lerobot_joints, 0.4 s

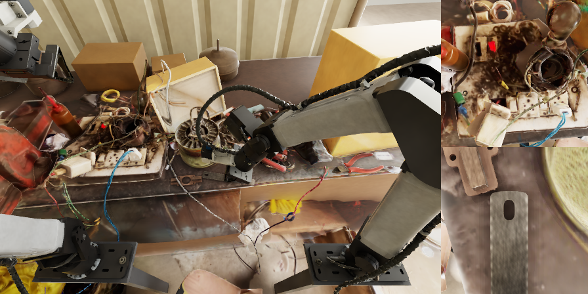R joints 45 103 53 -21 -15 -33, 226 -22 14, 5 42 -91, 99 -16 -2, 21. L joints 12 77 98 -83 5 11, 278 353 313, 47 1 -88, 0 -100 -1, 93. Camera -85 -5 552, 62 1 -79, 1 -100 -1
{"right_j1.pos": 44.7, "right_j2.pos": 102.6, "right_j3.pos": 53.3, "right_j4.pos": -20.7, "right_j5.pos": -15.3, "right_j6.pos": -32.8, "right_grip.pos": 22, "left_j1.pos": 12.1, "left_j2.pos": 76.8, "left_j3.pos": 97.5, "left_j4.pos": -82.8, "left_j5.pos": 5.4, "left_j6.pos": 10.9, "left_grip.pos": 100}

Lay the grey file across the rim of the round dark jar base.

{"right_j1.pos": 43.3, "right_j2.pos": 95.4, "right_j3.pos": 56.3, "right_j4.pos": -30.5, "right_j5.pos": -14.6, "right_j6.pos": -30.3, "right_grip.pos": 0, "left_j1.pos": 12.1, "left_j2.pos": 76.8, "left_j3.pos": 97.5, "left_j4.pos": -82.8, "left_j5.pos": 5.4, "left_j6.pos": 10.9, "left_grip.pos": 100}
